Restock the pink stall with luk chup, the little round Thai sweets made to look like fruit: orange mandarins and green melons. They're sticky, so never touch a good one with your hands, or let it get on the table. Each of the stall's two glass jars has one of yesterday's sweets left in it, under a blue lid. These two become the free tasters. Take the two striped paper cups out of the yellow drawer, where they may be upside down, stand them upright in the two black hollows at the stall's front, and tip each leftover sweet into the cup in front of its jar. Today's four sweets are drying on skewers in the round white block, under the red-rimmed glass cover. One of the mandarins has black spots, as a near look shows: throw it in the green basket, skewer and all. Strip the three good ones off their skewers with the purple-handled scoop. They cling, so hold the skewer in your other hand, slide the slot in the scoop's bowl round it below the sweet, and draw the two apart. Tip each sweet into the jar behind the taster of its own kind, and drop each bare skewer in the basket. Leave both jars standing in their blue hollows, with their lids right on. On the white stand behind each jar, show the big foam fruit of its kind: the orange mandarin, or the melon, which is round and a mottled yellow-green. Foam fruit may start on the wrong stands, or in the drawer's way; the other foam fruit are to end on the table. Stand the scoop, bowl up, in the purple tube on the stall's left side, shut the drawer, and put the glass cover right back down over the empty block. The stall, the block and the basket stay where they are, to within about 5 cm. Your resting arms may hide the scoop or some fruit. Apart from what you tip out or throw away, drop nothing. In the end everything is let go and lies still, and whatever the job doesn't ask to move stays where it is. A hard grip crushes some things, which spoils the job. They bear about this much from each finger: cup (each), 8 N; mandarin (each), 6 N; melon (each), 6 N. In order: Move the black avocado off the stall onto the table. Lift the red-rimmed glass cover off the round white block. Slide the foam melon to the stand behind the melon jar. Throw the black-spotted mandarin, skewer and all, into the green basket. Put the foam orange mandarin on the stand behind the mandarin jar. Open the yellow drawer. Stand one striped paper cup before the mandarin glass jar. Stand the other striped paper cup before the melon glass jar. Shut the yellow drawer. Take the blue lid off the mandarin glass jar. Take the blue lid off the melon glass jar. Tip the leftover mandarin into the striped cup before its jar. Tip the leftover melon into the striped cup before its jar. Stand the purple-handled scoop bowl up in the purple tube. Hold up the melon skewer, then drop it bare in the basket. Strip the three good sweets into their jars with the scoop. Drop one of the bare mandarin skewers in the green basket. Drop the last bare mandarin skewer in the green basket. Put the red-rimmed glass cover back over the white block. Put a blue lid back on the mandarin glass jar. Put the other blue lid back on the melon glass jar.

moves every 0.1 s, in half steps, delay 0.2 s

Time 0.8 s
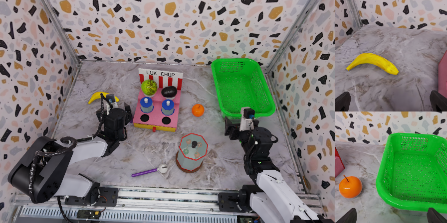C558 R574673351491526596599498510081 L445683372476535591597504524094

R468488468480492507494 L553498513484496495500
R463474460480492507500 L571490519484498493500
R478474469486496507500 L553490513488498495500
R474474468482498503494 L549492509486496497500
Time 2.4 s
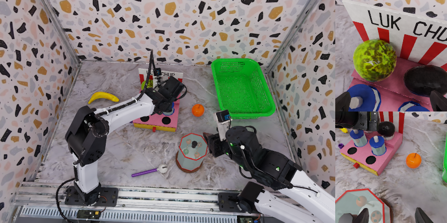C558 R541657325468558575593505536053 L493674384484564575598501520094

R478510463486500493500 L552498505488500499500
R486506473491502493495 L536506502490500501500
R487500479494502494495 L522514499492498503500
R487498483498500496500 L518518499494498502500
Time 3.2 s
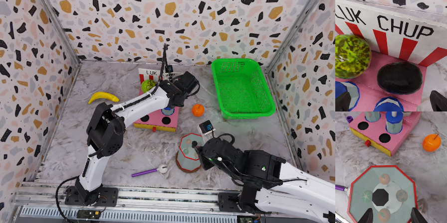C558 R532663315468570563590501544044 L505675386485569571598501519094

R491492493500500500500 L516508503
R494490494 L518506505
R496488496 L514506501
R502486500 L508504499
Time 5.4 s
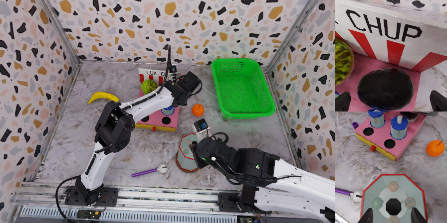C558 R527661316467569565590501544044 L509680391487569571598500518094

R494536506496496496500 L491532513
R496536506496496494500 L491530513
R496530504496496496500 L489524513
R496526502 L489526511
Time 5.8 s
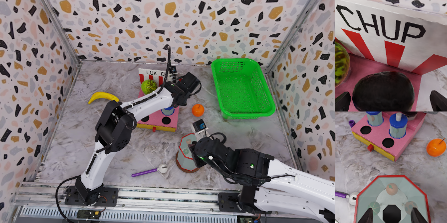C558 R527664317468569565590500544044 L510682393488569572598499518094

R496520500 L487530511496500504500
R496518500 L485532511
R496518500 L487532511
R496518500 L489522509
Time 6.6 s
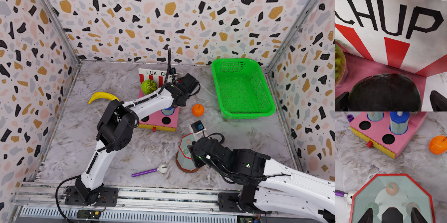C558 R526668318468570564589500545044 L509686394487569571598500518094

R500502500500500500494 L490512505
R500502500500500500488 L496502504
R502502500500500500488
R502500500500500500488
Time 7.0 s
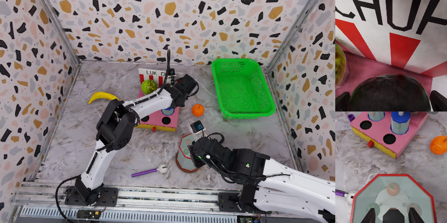C558 R526668318468570563589500545037 L508688394486570570598502518094

R500498500500500500488
R500498500500500500488
R500498500500500500489
R500498500500500500489
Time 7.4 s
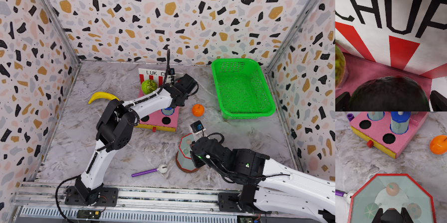C558 R526668318468570563589500545020 L508688395487570571598501517094

R500498500500500500494
R500498500500500500494
R500498500500500500494 L500500498500500500494
R500498500500500500504 L500500500500500500494
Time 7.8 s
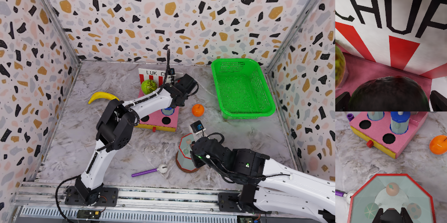C558 R526668318468570563589500545020 L508688395487570571598501517094

L500500498500500500488
L500500498500500500488
L500500500500500500490
hold
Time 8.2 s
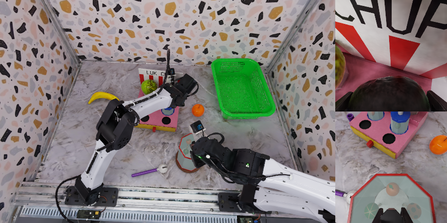C558 R526668318468570563589500545020 L508688395487570571598501517082

hold
hold
hold
hold
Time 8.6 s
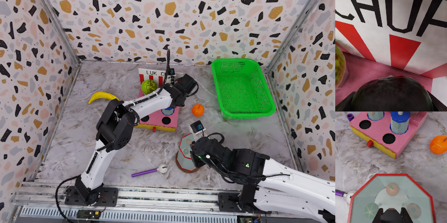C558 R526668318468570563589500545020 L508688395487570570598501517076

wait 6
R502492498 L500498500500500500494
R504484498500500498500 L500498500500500500494
R504476498
R502468502
R502460502504502500500 L499486492498500502500
R504458504 L497476486
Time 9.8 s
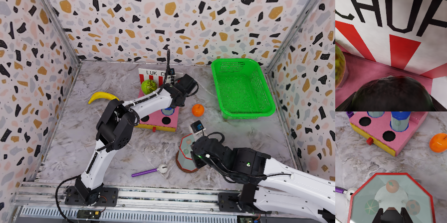C558 R527667317469572562589499546020 L508688395487570570598501517071

R506446504504502498500 L482448477
R508436503 L466420470
R506422504 L441392456
R504416506 L424372443
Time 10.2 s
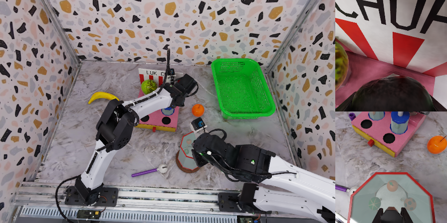C558 R527663317469573561589499546020 L507688394485570569598503517071

R500412506506502504500 L406378442502504498500
R499412508506502504500 L395392451500506500500
R499428508506504504500 L394424473498506502500
R499442508506504506500 L403446494498508502500
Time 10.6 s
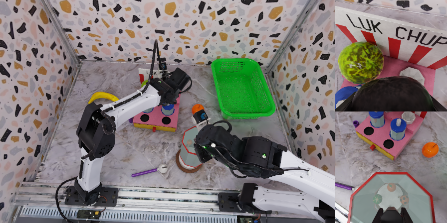C558 R527651316470574560589498546020 L498672387487570570599502517071

R499456508506504506500 L416462506498508502500
R499464508506504506500 L423472517500508502500
R497464510508504505500 L428470527504508500500
R495464510509504507500 L428466533506510498500
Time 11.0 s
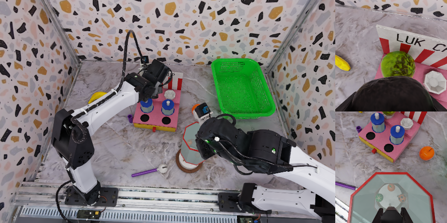C558 R527642316471574560588497547020 L480662385487571569599503516071

R495468510509504507500 L452468525508508495500
R497464510509504507500 L454470529508508495500
R497460510508504505500 L452472533510508495500
R499456510506504506500 L439474542510506495500
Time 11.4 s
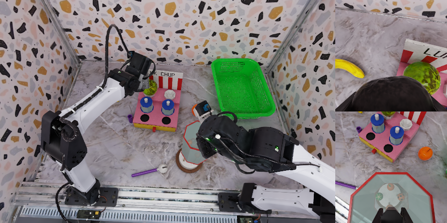C558 R528640316471575560588497547020 L467661390486571569599504516071

R499462510508504505500 L448474534510504495500
R497454510509504507500 L456478539512504495500
R497444512509504507500 L463488547512506495500
R493430513509504509500 L456498559512504497500
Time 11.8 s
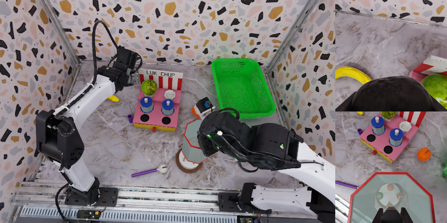C558 R528636316471575560588497546020 L457660396487571569599503516071

R495442512509504509500 L461504551510502497500
R505460516509504507500 L474524556508502497500
R515474519508504505500 L484534561508502497500
R517474521508502505500 L481544571508498497500
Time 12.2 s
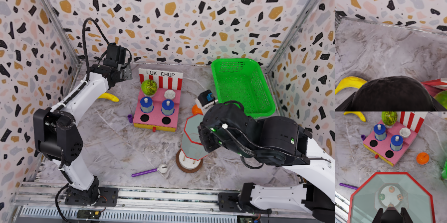C558 R527628316470574560589498546020 L449661403487569571599502517071

R509470515509500507500 L484532559508498497500
R521472521511502511500 L494530559508500497500
R536476528511504513500 L506522564512502497500
R553480537511508513500 L509530574514502497500
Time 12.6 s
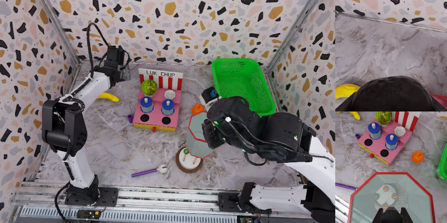C558 R530628318473575560589496545020 L446671409485571569598503518071

R534482528513504511500 L506522560512502497500
R530486528513502509500 L506528558510502497500
R534492536513504509500 L506526562512502497500
R553494545513508511500 L509534574512500495500
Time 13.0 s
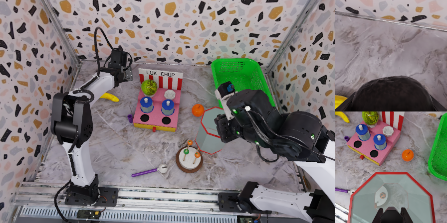C558 R541627322476575562592497539020 L447681417485571569598503518071

R536488536515504509500 L506526558510500497500
R534486528517502509500 L506530556508500497500
R538490528517502509500 L506530560510500497500
R558496534517510509500 L509536574512502497500
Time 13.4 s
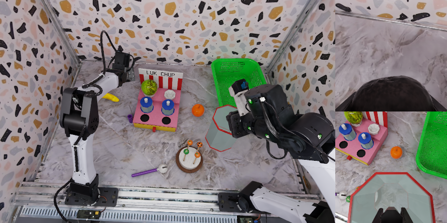C558 R551630326481575563595498532020 L448689424485571568598503518071

R540490529516506507500 L506528556510502497500
R534492524518502507500 L503528542508502497500
R540496521518502507500 L502522536510500497500
R553502521516508507500 L503520542512500495500
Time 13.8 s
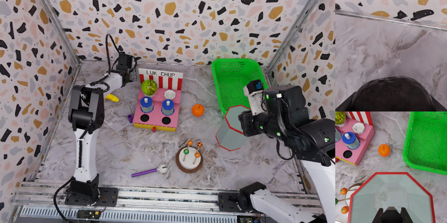C558 R562632327486575564597498523020 L449698430485571568598503518071

R561502516518510503500 L502524532508500497500
R557502516518506503500 L499526522506500498500
R551502517518504503500 L499516516506500498500
R553504515520502501500 L499502516508500497500
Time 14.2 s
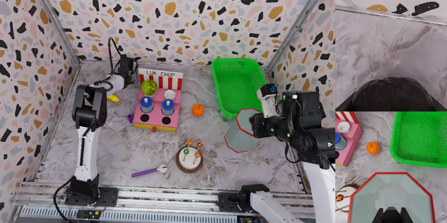C558 R574636327492576565599500512020 L449704433485571568598503518071

R553506515522502499500 L499500514506500498500
R551506513522502497500 L499502512
R551510509522500495500 L499502510
R555512506522500495500 L497502510
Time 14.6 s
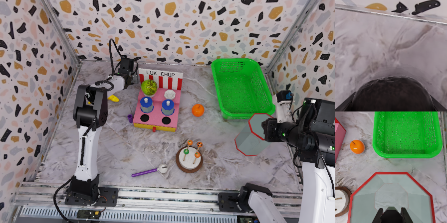C558 R586641325499576565600501501020 L449705434486571569598503518071

R560518504522504493500 L499500510
R537506512522496493500 L499500510
R533508508521496491500 L499500508
R540514501521498489500 L500498504
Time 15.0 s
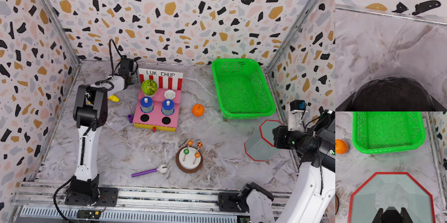C558 R596647321505575566600501491020 L449706434486571569598502518071

R554526492519504489500 L500498502
R542516499515500489500
R540516499515500489500
R546518495517502489500
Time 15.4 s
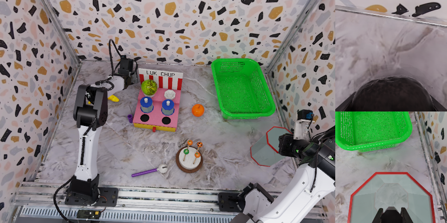C558 R604654317513574566598500481020 L449706435486570570598502518071

R553530486515508491500
R546524491513504489500
R530520502515500489500
R525516508515498491500
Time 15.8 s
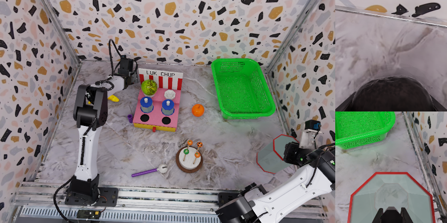C558 R612660311519574564596499472020 L449706435486570570598501518071

R521518509514498493500
R519512509514500493500
R517508513514498493500
R509506515514496495500
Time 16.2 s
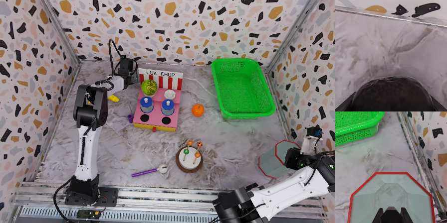C558 R615666309522574563595499468020 L449705435486570570598501518071

R505502518514494495500
R501504518514494495500
R499506516514494497500
R497506516514494497500
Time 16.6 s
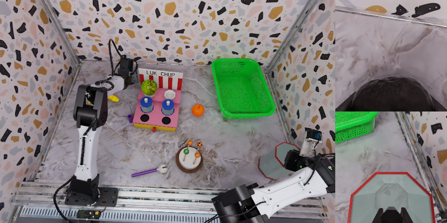C558 R617668308523575562594499466020 L449705435486570570598501518071

R497502516514494497500
R499502516512494497500
R499502514510494497500
R499502514510494497500
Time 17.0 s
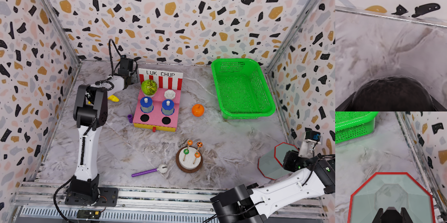C558 R616670309523574564594499466020 L449705435486570570598501518071

R499502514510494497500
R499502514510494497500
R499502510508496499500
R498502506
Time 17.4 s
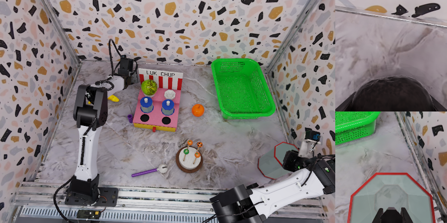C558 R616670309523572565594499467020 L449705435486570570598501518071

R498502504
R496500502
hold
hold
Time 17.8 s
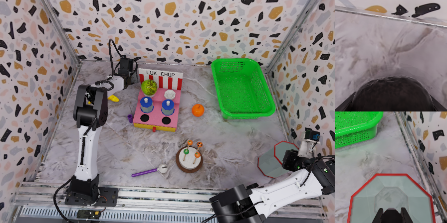C558 R617670310523570568595499468020 L449705435486570570598501518071

R498502500498500502525 L500500500500500500523
R498502498498500502525 L500500500500500500523
R498502498498500502515 L500500500500500500513
R498502496
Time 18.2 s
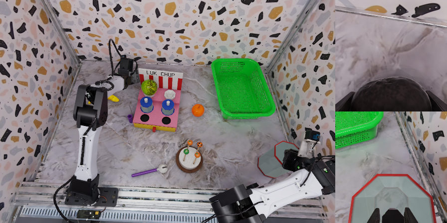C558 R617670310523570568595499468028 L449705435486570570598501518080

R498502496
R498502496
R498502496
hold
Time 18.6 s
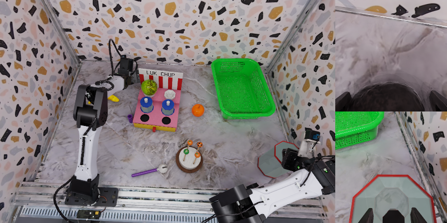C558 R617669311523569568595500469043 L449705435486570570598501518093

R489488489496500504500 L503486490498500500500
R479474481496498506500 L507472478496502500500
R483448483498498502500 L502436468498502500500
R485434491502496498500 L501398458504502500500
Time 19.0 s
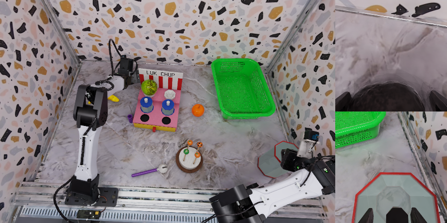C558 R615669310521571568595501469043 L449706435486570570598502518093

R473448512506494500500 L487380449506502500500
R462466529506494506500 L472384442508502497500
R452480539507494510500 L460408437
R470486528503500510500 L465450450
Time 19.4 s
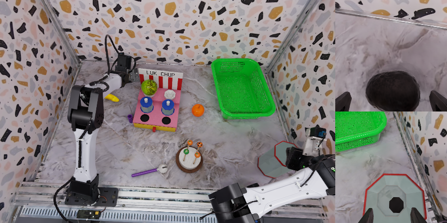C558 R613660309522569569596497471043 L448695429486570570598502517093

R472482528504498506500 L472462446496502500500
R466478536506492502500 L482460435494504500500
R451472549508482497500 L484450415492504501500
R468474538508490497500 L486446435
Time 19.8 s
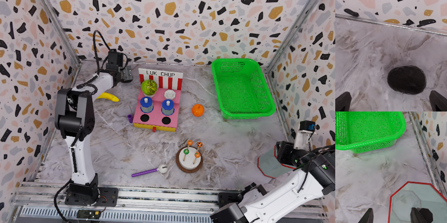C558 R604658315513569571598503480043 L442687422486570570598502518093

R476478534510492497500 L502442436
R476480532512492497500 L517452431498502500500
R462480537516482497500 L530460414494502500500
R474486530512488499500 L528464432
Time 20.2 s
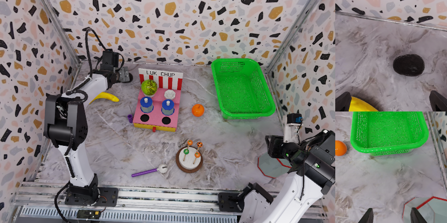C558 R596657320504568574600504492043 L440679415487570570599502517093

R477500520510488503495 L540464435
R473510514510482505495 L546468437
R461516511513474507500 L557472428
R467508510510478505500 L542476441
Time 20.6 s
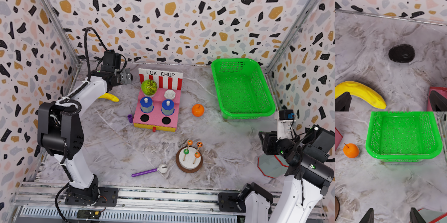C558 R590654323496564577600503503042 L444673406488572569599502515093

R465504512514474503500 L543480451500496498500
R463504512516470503500 L549486457
R457512511516466503500 L565488456500496500500
R466506508514472503500 L554484464
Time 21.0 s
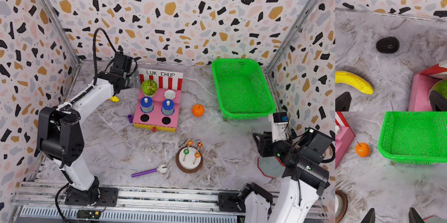C558 R585657324484561578599508514039 L455670399490572568599502513093

R465502510516472503500 L559484478504498498500
R463502510518470503500 L559488490
R456508509518468503500 L572496495504496498500
R464504508516472501500 L562506494
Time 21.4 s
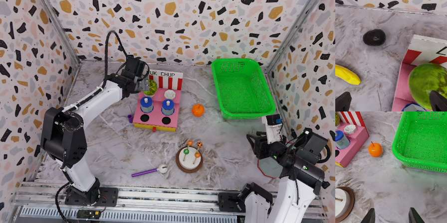C558 R579659324472556578596509528039 L466669394492573568599502510093

R460504509518468503495 L564514492498500502500
R454506509522464505495 L564512496498502502500
R456510509518466505500 L554506498
R451510509520462505500 L532504496
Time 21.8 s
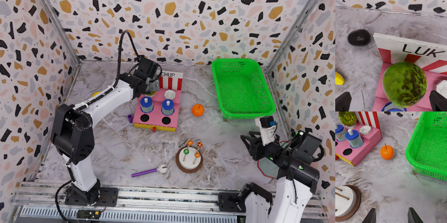C558 R575661325462552577592509539037 L477670394494572569600501508093

R447508512524458506500 L509504491
R439516510525454508500 L498500494
R437518510525452508500 L498500494
R436514508529450508495 L498500496
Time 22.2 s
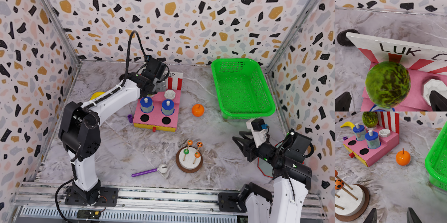C558 R566664325444544571581508559035 L484671394496573568600501506093

R436512508531450508495 L498500496
R436518504531450508500 L496500496
R436522500533448508500 L498500498
R444536496533450510500
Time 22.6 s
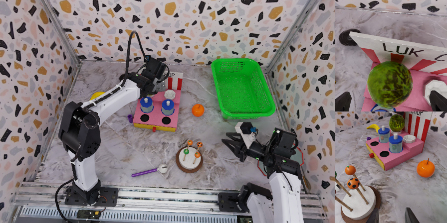C558 R556669325426535557563506578030 L483671394494573569600501507093

R447550491533450512500
R465534492527464508500
R471532492531466508495
R475528492533470508495
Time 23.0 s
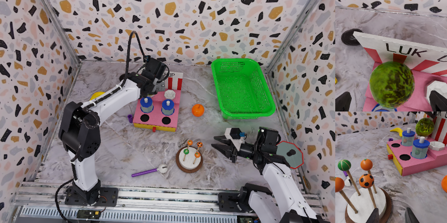C558 R547678324412527539542504591030 L483671394493572569600502509093

R473540484529468508500
R481530483522476507500
R487518487516484507500
R489516487509488507500
